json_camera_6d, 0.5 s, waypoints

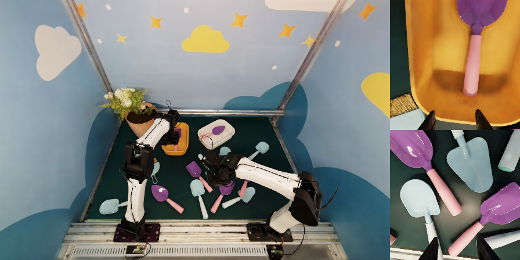R 97 257 784, -13 54 83, 99 0 15, 44. L -147 85 943, -6 53 84, 99 -5 11, 43. Camera 872, 3 -65 -76
{"right": {"position": [0.097, 0.257, 0.784], "rotation": [-0.082, -0.841, 0.535, 0.989, 0.000, 0.151], "gripper": 0.044}, "left": {"position": [-0.147, 0.085, 0.943], "rotation": [-0.105, -0.844, 0.526, 0.992, -0.054, 0.110], "gripper": 0.043}}

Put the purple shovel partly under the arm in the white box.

{"right": {"position": [-0.085, 0.341, 0.772], "rotation": [-0.664, -0.681, 0.309, 0.728, -0.495, 0.474], "gripper": 0.044}, "left": {"position": [-0.245, 0.150, 0.815], "rotation": [-0.420, -0.794, 0.439, 0.907, -0.347, 0.239], "gripper": 0.044}}
